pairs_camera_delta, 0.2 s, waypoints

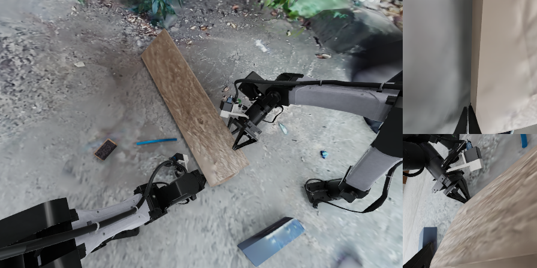R 102 22 564, -64 74 22, -15 -40 90, 82. L 10 162 605, 60 -8 79, 64 -55 -54, 0. Camera 632, 8 -35 -93

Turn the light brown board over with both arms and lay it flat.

R: position x=-16 y=+7 z=-32 rotation rx=-6.8 ry=+8.4 rz=+8.5 grip=-13 | L: position x=+6 y=-7 z=-6 rotation rx=+1.0 ry=+1.8 rz=-0.6
